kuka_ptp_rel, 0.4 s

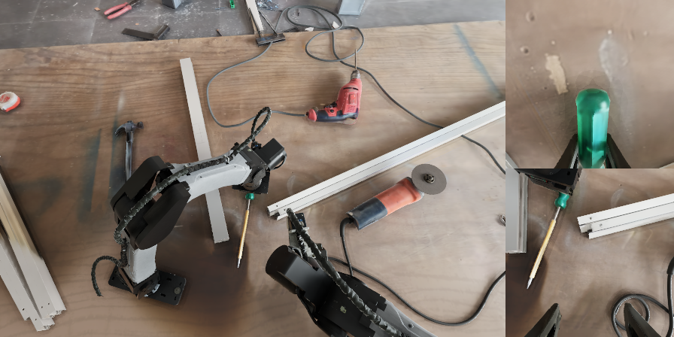R joints 71 77 57 -45 23 40, 162 -40 155, 50 24 -83, 43 -90 0, 59. L joints -34 115 77 -44 -8 -40, 339 112 25, 17 4 -98, 13 -99 -2, 26. Camera 47 28 814, 40 11 -91, 26 -96 0

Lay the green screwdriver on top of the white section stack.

R: GRIP(60.2)
L: PTP_REL {A1 5.93, A2 -0.58, A3 9.01, A4 -8.93, A5 0.52, A6 2.85}
L: GRIP(0.0)
